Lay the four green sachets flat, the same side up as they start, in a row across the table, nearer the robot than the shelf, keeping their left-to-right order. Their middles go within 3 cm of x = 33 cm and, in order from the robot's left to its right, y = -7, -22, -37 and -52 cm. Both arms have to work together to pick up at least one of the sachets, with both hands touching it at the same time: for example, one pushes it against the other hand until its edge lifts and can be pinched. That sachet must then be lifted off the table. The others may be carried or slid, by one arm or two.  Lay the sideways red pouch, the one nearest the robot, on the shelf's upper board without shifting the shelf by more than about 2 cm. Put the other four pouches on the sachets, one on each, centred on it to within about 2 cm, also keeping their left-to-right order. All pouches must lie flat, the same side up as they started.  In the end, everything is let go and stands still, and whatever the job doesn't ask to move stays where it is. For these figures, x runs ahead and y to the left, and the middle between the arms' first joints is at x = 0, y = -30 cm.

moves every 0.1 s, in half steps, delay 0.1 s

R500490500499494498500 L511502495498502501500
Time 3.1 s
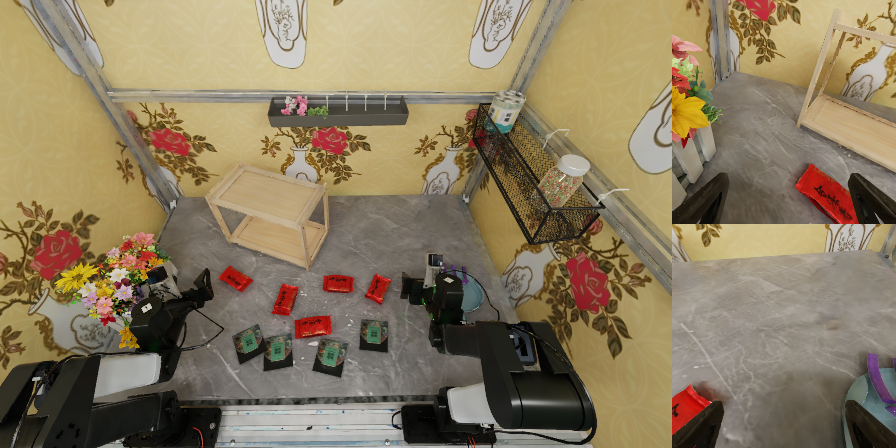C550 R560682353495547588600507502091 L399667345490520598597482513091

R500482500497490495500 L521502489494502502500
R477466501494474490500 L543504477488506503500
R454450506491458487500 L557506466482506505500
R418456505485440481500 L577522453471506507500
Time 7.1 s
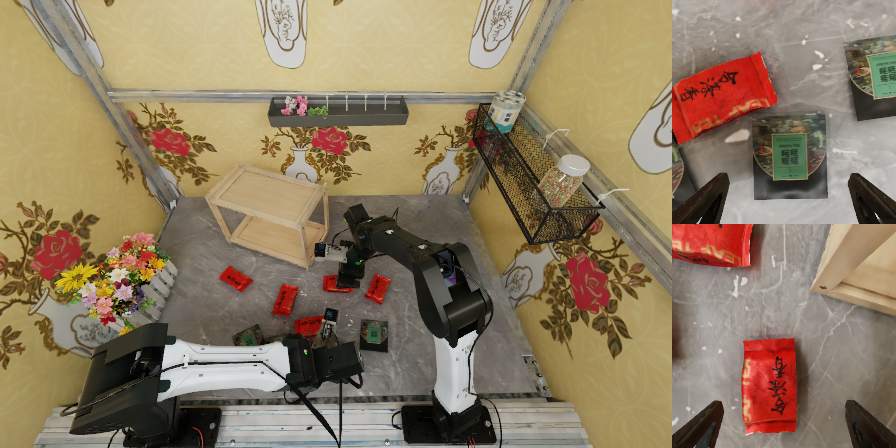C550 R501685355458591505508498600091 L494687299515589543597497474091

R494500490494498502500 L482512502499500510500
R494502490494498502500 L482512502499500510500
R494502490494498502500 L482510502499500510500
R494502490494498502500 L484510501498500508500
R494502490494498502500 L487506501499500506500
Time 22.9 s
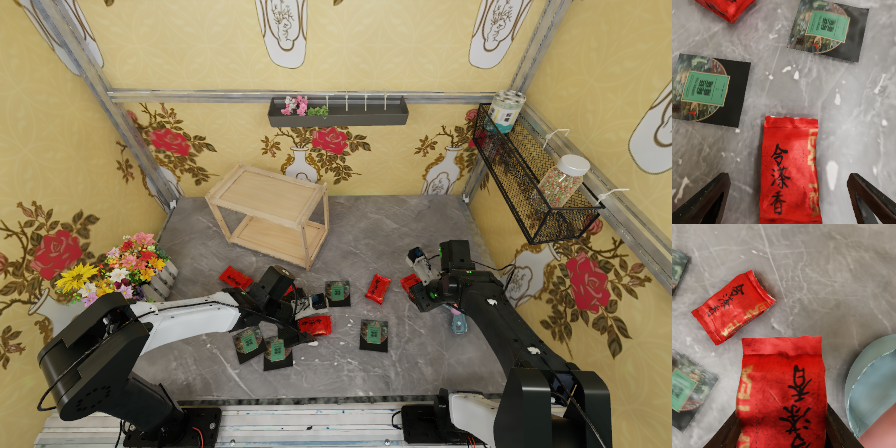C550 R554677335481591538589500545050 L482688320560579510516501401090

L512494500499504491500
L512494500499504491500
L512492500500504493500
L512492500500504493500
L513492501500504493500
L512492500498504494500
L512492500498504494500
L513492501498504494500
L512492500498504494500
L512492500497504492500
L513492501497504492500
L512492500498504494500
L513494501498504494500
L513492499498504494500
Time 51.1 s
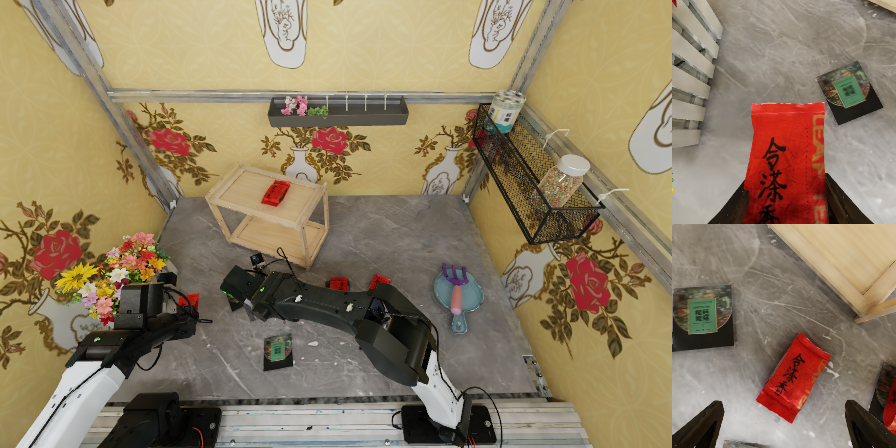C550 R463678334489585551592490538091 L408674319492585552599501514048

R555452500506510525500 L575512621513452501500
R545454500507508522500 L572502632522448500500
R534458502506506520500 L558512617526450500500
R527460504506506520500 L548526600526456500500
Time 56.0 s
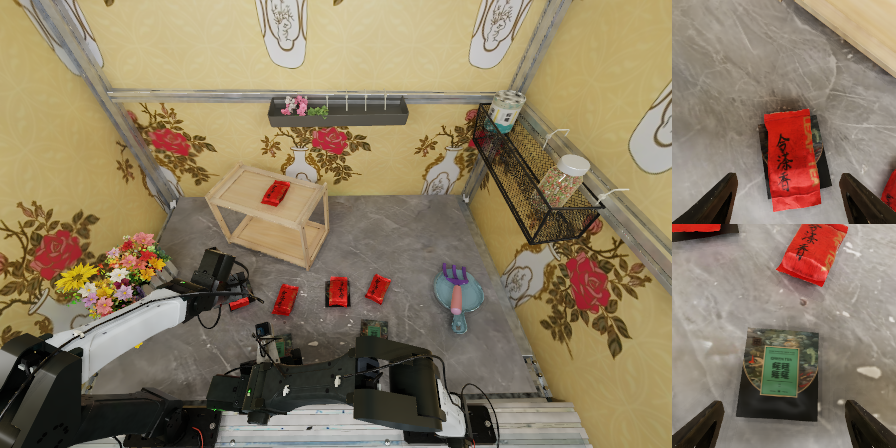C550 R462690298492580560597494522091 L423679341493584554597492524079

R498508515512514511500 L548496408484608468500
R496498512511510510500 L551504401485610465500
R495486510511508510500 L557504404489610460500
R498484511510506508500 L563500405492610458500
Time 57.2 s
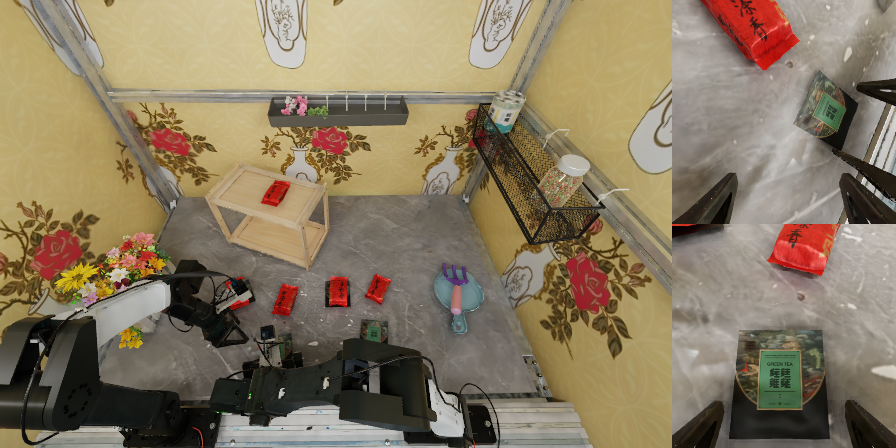C550 R461694299492578562599497517091 L437686313561579493552454428079

R501484509509504504500 L538472500506524472500
R500484507508504505500 L529472501505516475500
R500486504505502504500 L524472501503510479500
R499490503 L523472502503506482500
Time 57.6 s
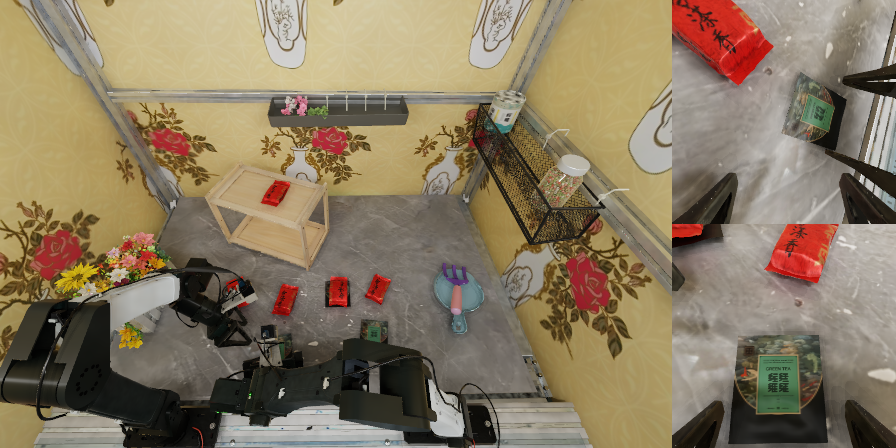C550 R462693300492576565599497515091 L440686312564576486540452422079

R498490501 L521472503503504482500
R497488499 L519474504503502482500
R497488499 L519474504503502482500
R497488499 L519474504503502482500
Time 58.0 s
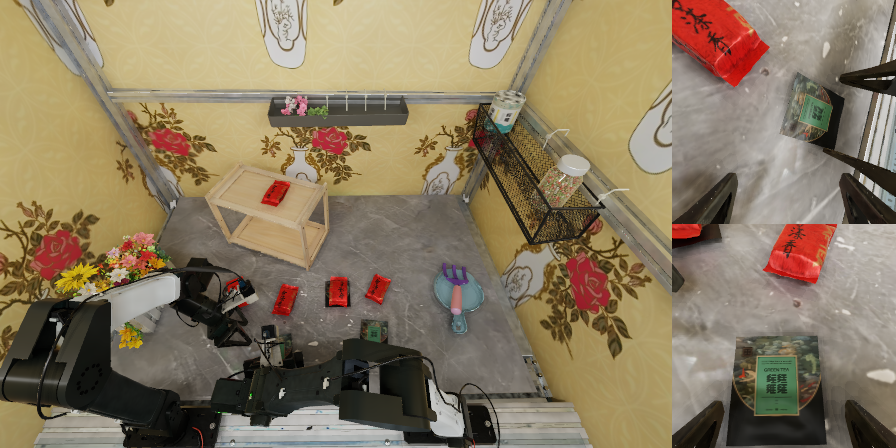C550 R462694300492576565599497515091 L440686312564576486539452421079

R497488499 L519474504501502483500
R497488499 L519474504501502483500
R497488499 L519474504501502483500
R497490499 L518474503501502483500
R497490499 L518474503501500483500
R497490499 L519474504501500483500
R497490499 L519474504503500482500
R497490499 L519474504503500482500
R497490499 L519474504501500483500
R497492499 L519474504501500483500
R500494500 L519474504501500483500
L519474504501500483500
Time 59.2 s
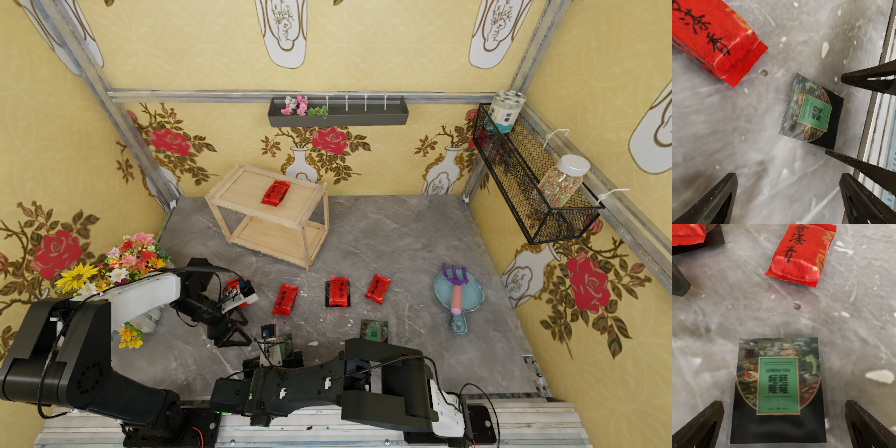C550 R461692300492575565599498515091 L440686312564576485539452421079

L519474504501500483500
L519474504501500483500
L517476504502500485500
L513482501501502487500
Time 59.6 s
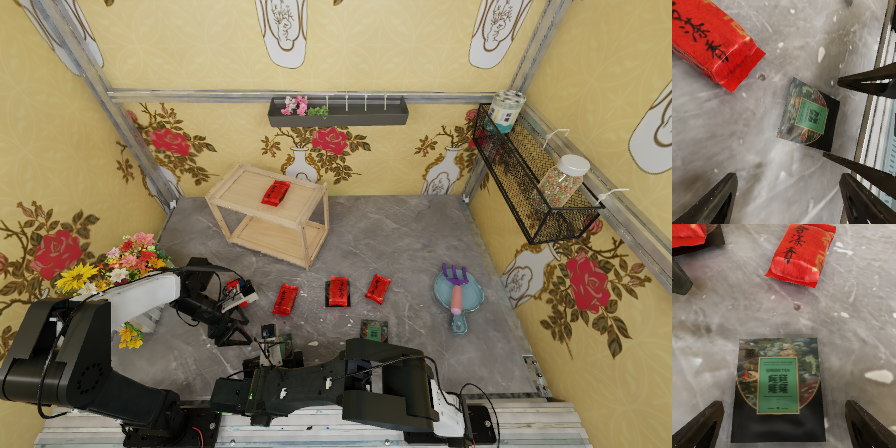C550 R462692300492575565599498515091 L441685312566574485537451421079

L509488499502502492500
L506492501501500494500
L504492502
L504494502
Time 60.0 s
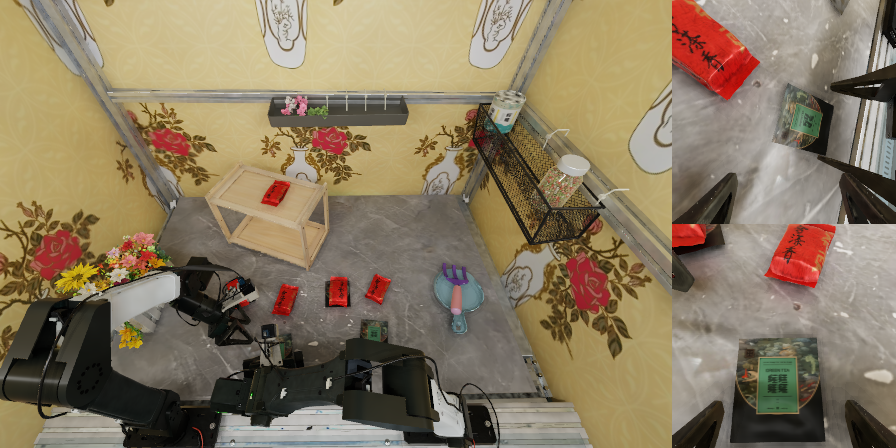C550 R462692300492575565599498515091 L442684312568572485536450421079

R495504496 L506494501502500496460
R492506491 L506494501502500496460
R490512492 L510494501502500496460
R491516494 L512496500502500496460
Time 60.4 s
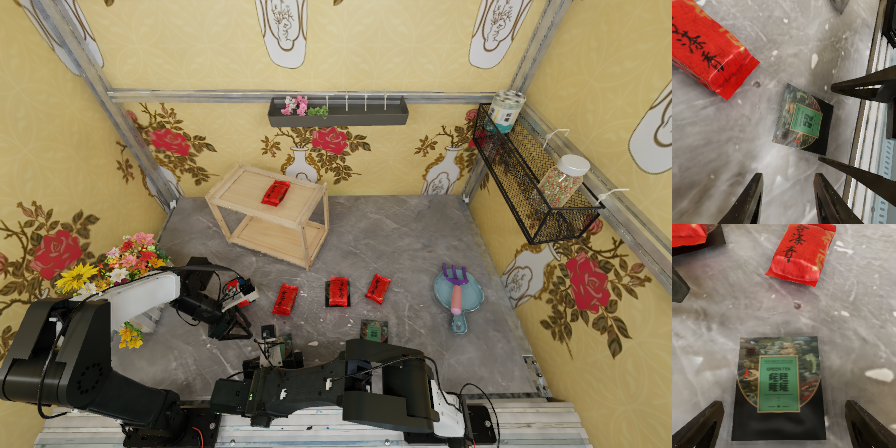C550 R461692299491575565599499515091 L442684312568572485536450421031

R493520497 L519500500502500496469
R493524500 L522502500502498496493
R496526500 L529510498
R497528499 L534516495
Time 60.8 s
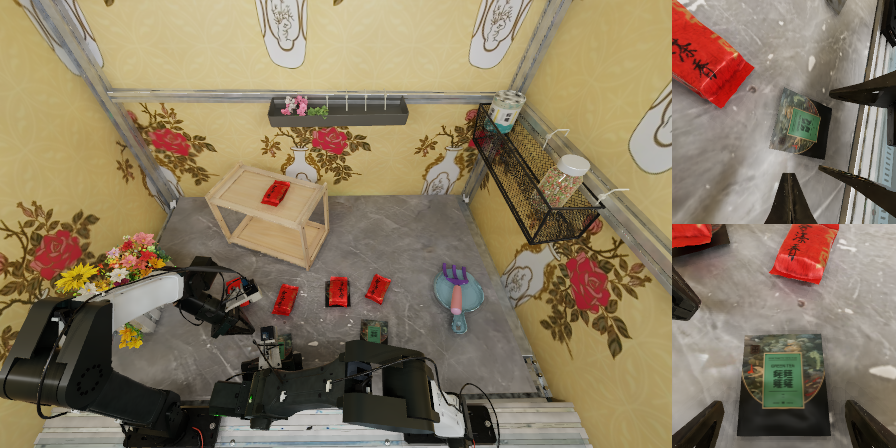C550 R461692299490575565599500515091 L445684312568572484534451420000

R500528500 L540524491500496496500
R502528499500502493500 L543528496501494494500
R503528501500502493500 L540532500502494496500
R503528501500500493500 L540536503502492496500
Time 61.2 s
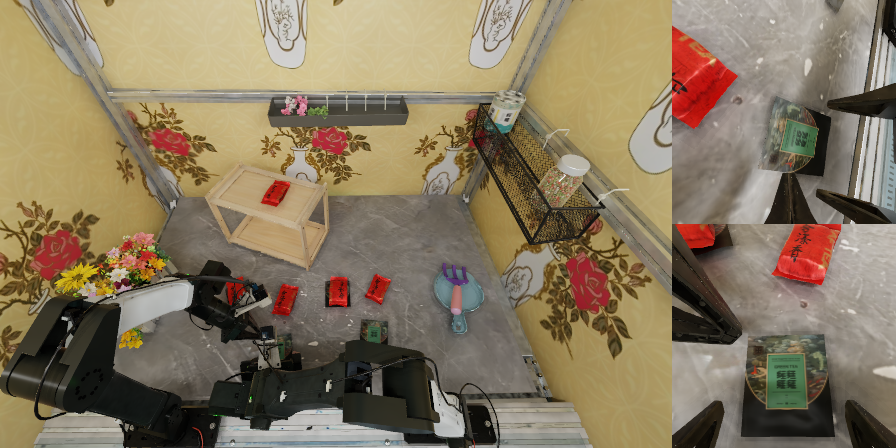C550 R460692299489575565599501515091 L450687310568572483533450420000

R503528501500500493500 L532534506501492497500
R502528499500500493500 L525532505501492497500
R503528501500500493500 L517524508502494496500
R503528501499500491500 L510520505502494496500
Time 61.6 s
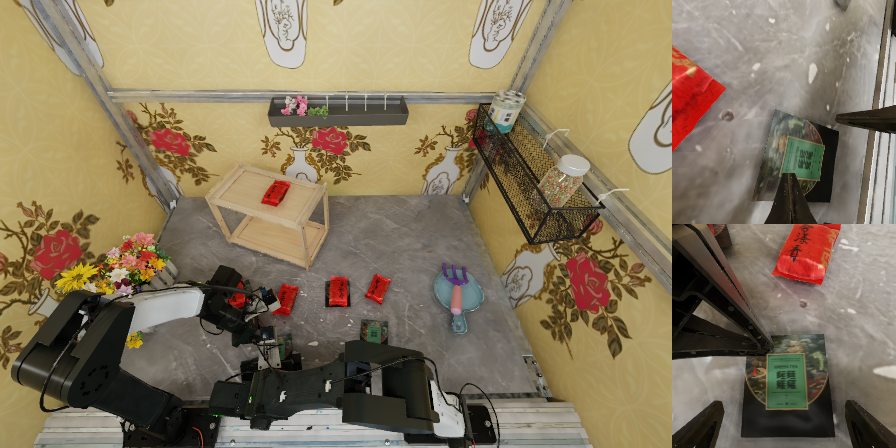C550 R460692299489575565599502515091 L455692310568572484534450420000

R503528501499500491500 L507514503
R503528501499500491500 L504508500
R502528499499500491500 L503506498
R503528501499500491500 L502506496
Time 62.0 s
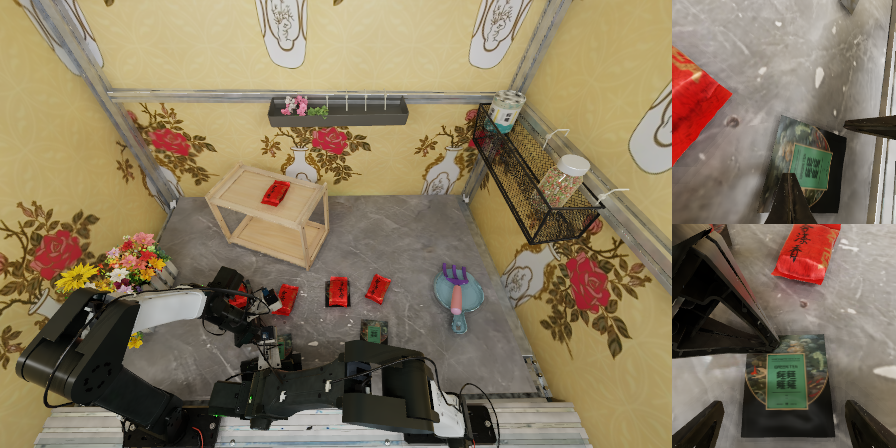C550 R460692299489575565599501515091 L456693311569571486535451420000

R503524501500500493500 L502506496
R502514499 L501506494
R500512500 L501506494
R500512500 L501506494
R500512500 L501506494
R500512500 L501506494
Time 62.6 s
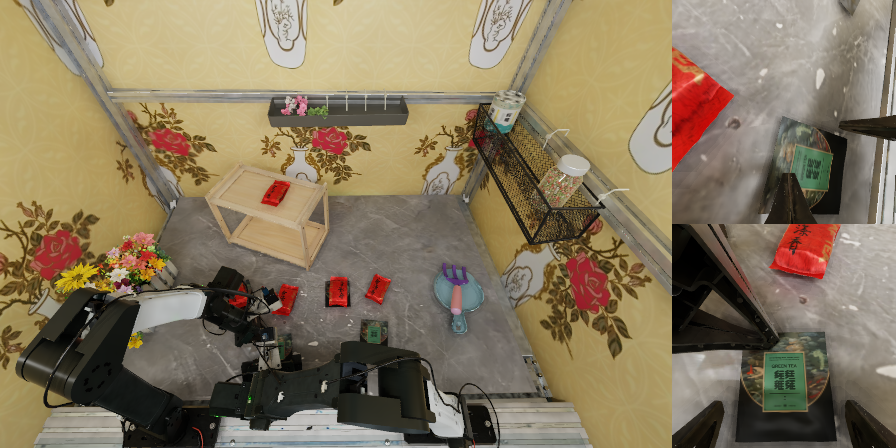C550 R460694299491575565599500515091 L456693311569571486535451420000

R500512500 L501504494
R500512500 L502502496
R502508499
hold
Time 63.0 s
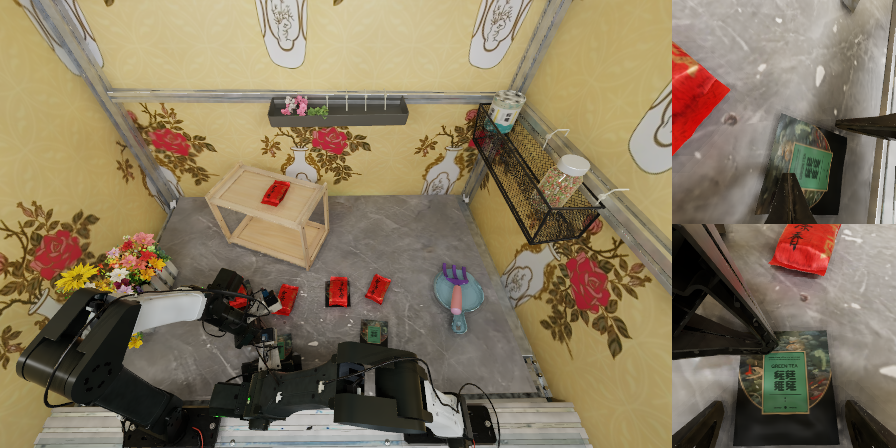C550 R460696299492575565599498515091 L456694310569571486535450421000

hold
hold
hold
R500504500500500500495 L501506497500502500508
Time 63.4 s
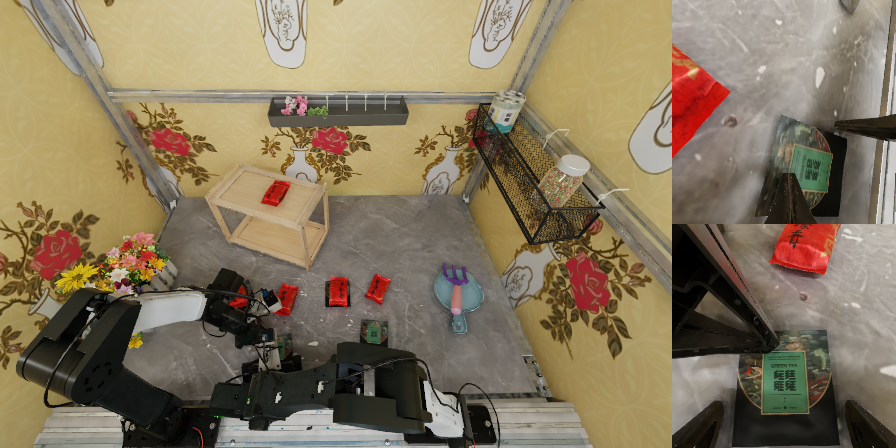C550 R460696299492575565599499515091 L456694310569571486535450421000

R500508500500500500495 L502510496
R501512502500500500495 L501514497
R503514501500500500495 L501516497
R500516500500500500495 L499514503
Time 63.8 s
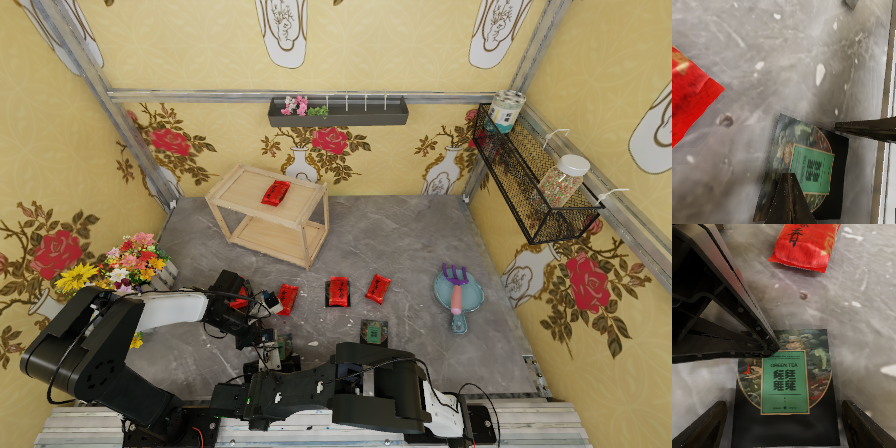C550 R460696299492575565599498515084 L456695309570570485534449421000

R503516501500500500495 L496518500
R500516500500500500495 L493520500
R502516499500500500495 L492522498500498507500
R502516499500500500495 L489522498499498510500
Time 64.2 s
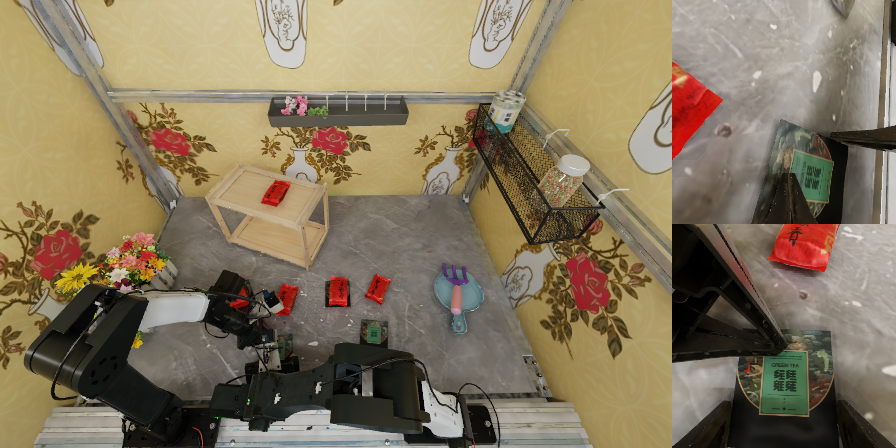C550 R460697299492575566599498514077 L458695310572567486532449420000

R502516499497498499495 L488522496499498510500
R502516499497498499495 L486522497498498511500
R502516499497498499495 L485522495498500511500
R502516499497498499508 L485522495499500513500
